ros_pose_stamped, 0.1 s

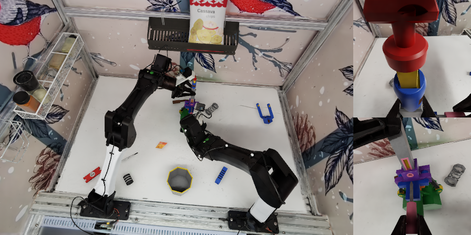R 395 -27 154, 88 10 -47, -2 -97 -24, 12. L 487 -24 231, -1 -92 -38, -100 2 -1, 18. Camera -92 14 935, 53 3 -85, 8 -100 1
right_pose: {position: {x: 0.3950, y: -0.0272, z: 0.1540}, orientation: {x: -0.854, y: 0.071, z: -0.505, w: 0.099}}
right_gripper: {position: 0.0120}
left_pose: {position: {x: 0.4869, y: -0.0241, z: 0.2306}, orientation: {x: 0.580, y: -0.596, z: 0.393, w: 0.393}}
left_gripper: {position: 0.0179}

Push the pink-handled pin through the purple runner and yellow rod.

right_pose: {position: {x: 0.4056, y: -0.0263, z: 0.1569}, orientation: {x: -0.852, y: 0.078, z: -0.508, w: 0.100}}
right_gripper: {position: 0.0000}
left_pose: {position: {x: 0.4869, y: -0.0242, z: 0.2306}, orientation: {x: 0.579, y: -0.596, z: 0.393, w: 0.394}}
left_gripper: {position: 0.0048}
